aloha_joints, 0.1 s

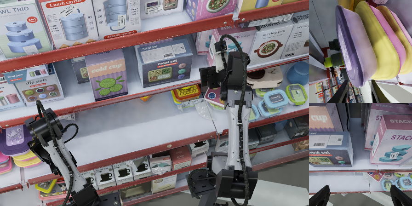R joints -19 52 65 -48 -15 -11, 276 -278 521, 83 0 -56, -1 -100 0, 93. L joints 19 132 24 78 -24 77, 329 417 165, 61 64 -47, -33 -33 -88, 36. Camera -423 113 1562, 50 -13 -85, -25 -97 0
[0.335, 2.302, 0.413, 1.354, -0.414, 1.349, 0.38, -0.326, 0.905, 1.131, -0.839, -0.264, -0.184, 1.00]

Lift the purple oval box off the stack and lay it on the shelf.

[0.347, 2.330, 0.446, 1.349, -0.411, 1.351, 0.38, -0.326, 0.905, 1.131, -0.839, -0.264, -0.184, 1.00]
